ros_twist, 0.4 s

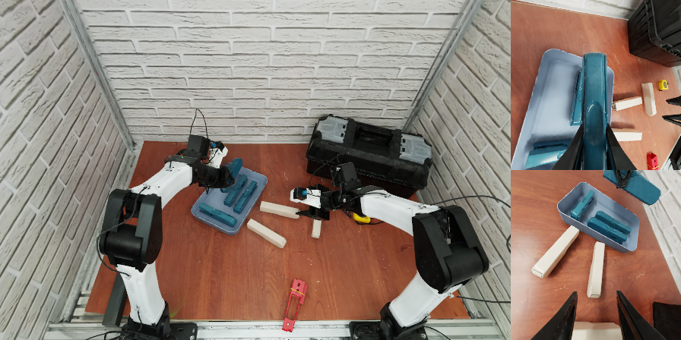R 358 -99 110, 30 68 -67, 94 -10 32, 51. L 440 136 132, 39 -52 -76, -32 -85 42, 24. Camera -137 61 877, 64 -2 -77, -1 -100 1

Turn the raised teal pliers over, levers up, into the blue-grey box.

right_twist: {linear: {x: 0.074, y: 0.017, z: -0.028}, angular: {x: -0.16, y: 0.47, z: -0.23}}
right_gripper: {position: 0.052}
left_twist: {linear: {x: 0.057, y: 0.049, z: -0.100}, angular: {x: 0.59, y: -0.29, z: -0.17}}
left_gripper: {position: 0.000}
